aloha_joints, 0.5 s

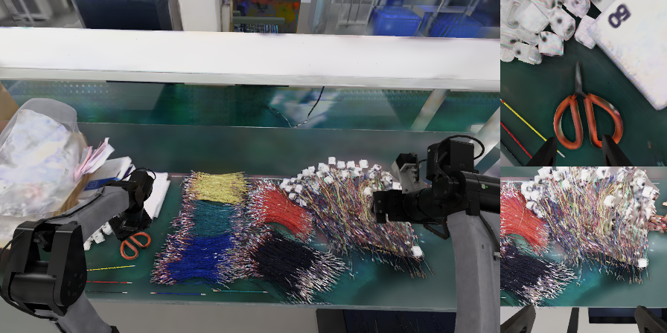R joints -13 76 98 -84 -5 -11, 276 -355 303, 46 -1 -89, -1 -100 1, 92. L joints -3 101 70 -56 -20 -46, 326 358 67, 6 36 -93, 70 -68 -22, 44. Camera -70 -17 820, 68 0 -74, 2 -100 2
[-0.047, 1.759, 1.224, -0.977, -0.355, -0.805, 0.48, -0.221, 1.335, 1.716, -1.466, -0.081, -0.189, 1.00]

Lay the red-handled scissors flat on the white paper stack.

[0.062, 1.693, 1.146, -0.934, -0.113, -0.881, 0.49, -0.221, 1.335, 1.716, -1.466, -0.081, -0.189, 1.00]
